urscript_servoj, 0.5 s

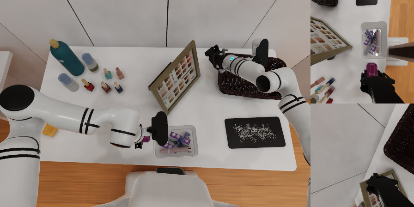R joints 43 86 -116 -60 71 31 79, 588 -182 170, 68 36 -64, -57 -30 -77, 0. L joints -78 -86 -26 -109 108 -75 -13, 242 91 113, 8 0 -100, -100 -5 -8, 44. Camera 145 4 850, 31 4 -95, 3 -100 -3
servoj([0.7466, 1.5031, -2.0297, -1.0534, 1.2367, 0.5485, 1.3756]) # right
rq_move(255) # right
servoj([-1.3589, -1.5040, -0.4595, -1.9044, 1.8865, -1.3083, -0.2344]) # left
rq_move(73) # left

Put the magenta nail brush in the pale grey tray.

servoj([-1.5725, -1.8836, -0.4882, -1.4211, 1.8444, -1.2959, -0.2264]) # left
rq_move(255) # left
